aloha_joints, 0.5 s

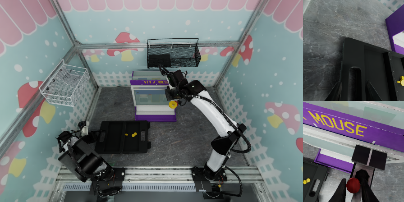R joints 36 103 118 -67 13 14, 382 -73 310, 62 18 -77, 29 -96 1, 21. L joints 54 77 32 -29 50 34, 238 415 70, 74 -29 -61, 3 -89 46, 37. Camera -126 37 881, 62 1 -78, 0 -100 -1
[0.942, 1.341, 0.563, -0.506, 0.878, 0.590, 0.40, 0.634, 1.790, 2.056, -1.171, 0.228, 0.250, 0.23]

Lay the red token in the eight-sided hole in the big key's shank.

[0.942, 1.341, 0.563, -0.506, 0.878, 0.590, 0.39, 0.625, 1.747, 2.047, -1.143, 0.242, 0.256, 0.17]
